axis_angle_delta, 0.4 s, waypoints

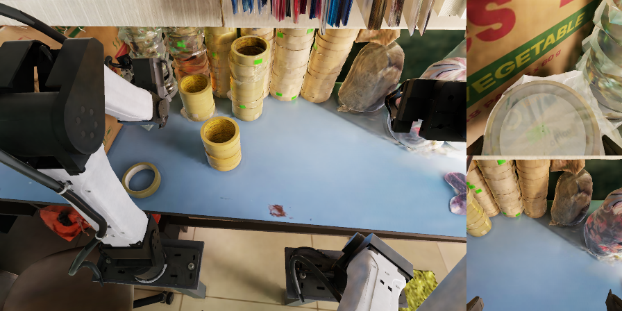R 191 -245 304, 83 0 -56, 0 -100 -1, 92. L 417 323 87, 65 59 -48, 66 -75 -1, 85. Camera -82 -5 552, 56 8 -83, 8 -100 -4

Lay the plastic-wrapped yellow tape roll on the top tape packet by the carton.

right position: 0.0 0.0 0.0
left position: -0.1 0.0 -0.1; rotation: -0.09 1.00 0.01 0.1; gripper: 9.2
